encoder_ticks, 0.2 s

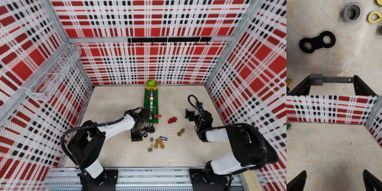R joints 1 93 21 52 6 -3, 394 -314 99, 94 -8 -34, -6 -100 7, 93. L joints -42 99 63 -50 0 44, 228 96 51, 3 -4 -100, -100 -6 -3, 69. Camera -50 52 806, 64 0 -77, -1 -100 -1
2064,3111,2288,2642,2116,2017,93,1570,3178,2761,1481,2050,2549,69

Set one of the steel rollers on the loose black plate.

2064,3111,2288,2642,2116,2017,93,1559,3154,2776,1458,2024,2368,53
